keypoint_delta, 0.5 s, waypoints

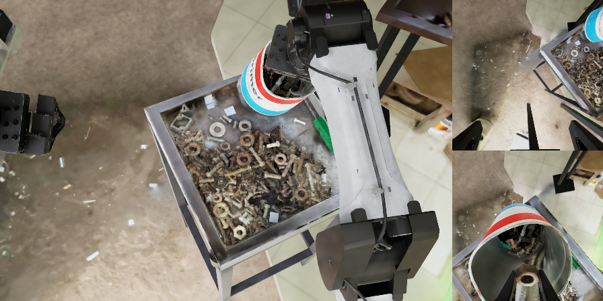R 116 618 426, 2 90 44, 96 10 -24, 24. L -258 500 265, 10 88 47, 98 -2 -19, 94. Camera 802, 0 92 40, 100 0 0

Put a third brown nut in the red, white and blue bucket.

R504551525510497502462495514 L500500500505500499496500501
